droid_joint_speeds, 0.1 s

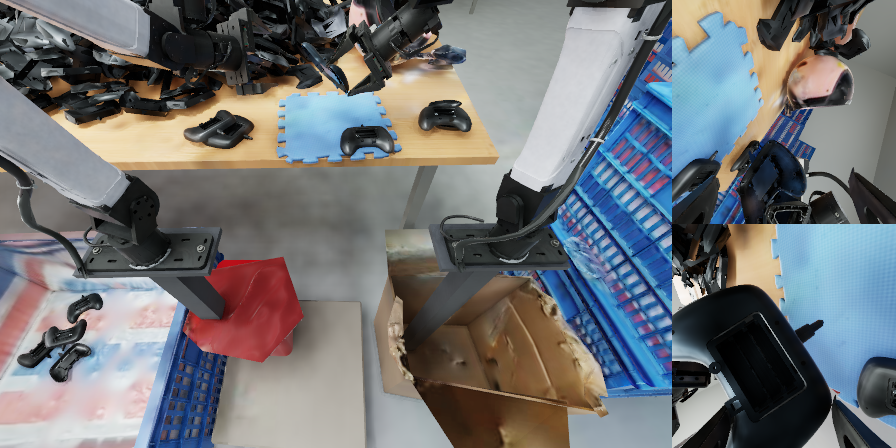R joints 24 103 76 -34 -43 42, 338 -32 139, 5 77 -64, -9 -63 -77, 70. L joints -19 80 39 17 20 -103, 370 122 161, 71 -59 -38, 51 5 86, 91. Camera -249 -3 418, 59 -2 -81, -2 -100 1

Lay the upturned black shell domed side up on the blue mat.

[0.37, 0.11, -0.02, -0.07, 0.68, -1.26, 0.29, 0.29, 0.05, 0.67, -1.85, -0.19, -0.11, 0.00]
